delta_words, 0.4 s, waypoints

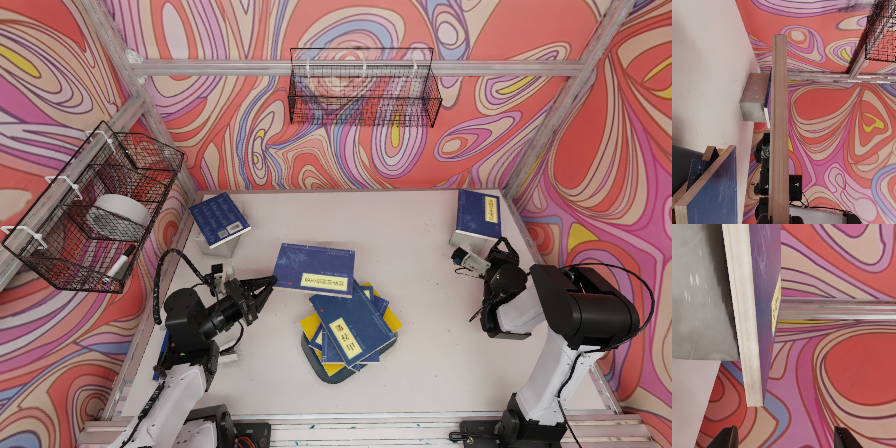R 455 689 487, 39 5 92, 1 -100 4, 46. L -144 606 330, 74 9 67, 4 -100 8, 9. Camera 798, 0 77 64, 100 0 0

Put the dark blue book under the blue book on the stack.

R right 0 tipaway 0 L right 66 down 10 near 49 tipaway 2 cw 23 close 9
